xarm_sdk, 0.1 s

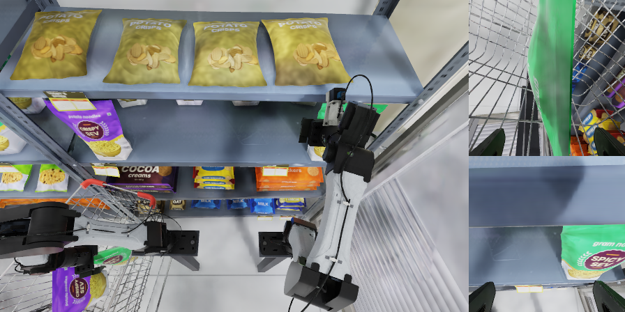R 275 -250 292, 81 0 -59, -1 -100 -2, 92. L -25 456 -105, 18 -20 -96, 96 26 12, 82. Camera -147 0 861, 49 -2 -87, 1 -100 2
right.set_servo_cartesian([275.3, -250.4, 292.5, -178.5, -53.9, -1.8])
right.set_gripper_position(850)
left.set_servo_cartesian([-24.7, 455.6, -105.4, 172.8, 13.8, 103.7])
left.set_gripper_position(760)

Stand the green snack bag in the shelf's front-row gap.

right.set_servo_cartesian([275.4, -250.4, 292.6, -178.5, -53.9, -1.8])
left.set_servo_cartesian([-20.7, 457.0, -107.4, 172.7, 13.8, 103.5])
left.set_gripper_position(679)
